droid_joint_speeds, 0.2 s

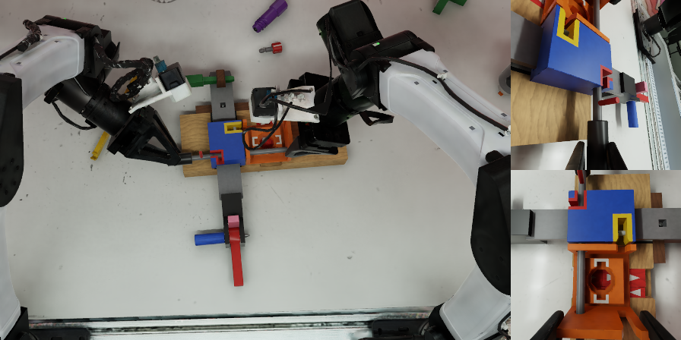R joints 22 106 73 -48 -30 -71, 309 -91 79, -4 51 -86, 100 9 0, 64. L joints -14 128 85 -74 57 67, 282 87 58, -45 -76 -47, -69 -5 72, 16. Camera 0 0 854, 31 -5 -95, -3 -100 4

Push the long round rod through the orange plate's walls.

[0.00, 0.00, 0.00, 0.00, 0.00, 0.00, 0.76, 0.00, 0.02, 0.01, -0.02, 0.00, 0.01, 1.00]
